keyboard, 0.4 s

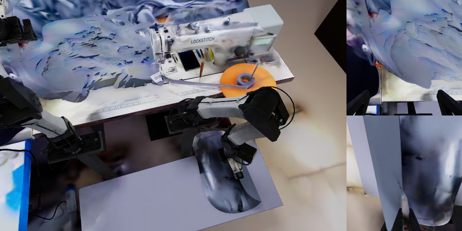R 273 987 291, 25 97 -3, -95 23 -21, 9. L -503 502 545, -12 87 48, 97 0 24, 95. Camera 1145, 0 88 47, 100 0 0

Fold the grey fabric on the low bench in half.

R> a43 f60 s14 k6 e1 j5 x9
